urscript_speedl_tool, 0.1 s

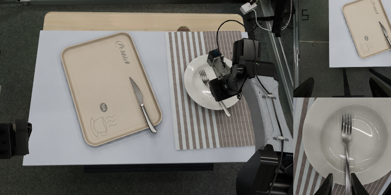R 265 764 301, -7 98 21, 92 -2 38, 31. L -271 548 121, 1 88 48, 100 -1 1, 92. Camera 852, 4 94 33, 100 -5 0

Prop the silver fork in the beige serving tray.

speedl(in_tool([-0.006, 0.026, 0.001, 0.03, 0.03, 0.03]), a=5) # right
rq_move(170) # right
speedl(in_tool([0.000, 0.000, 0.000, 0.00, 0.00, 0.00]), a=5) # left
rq_move(0) # left
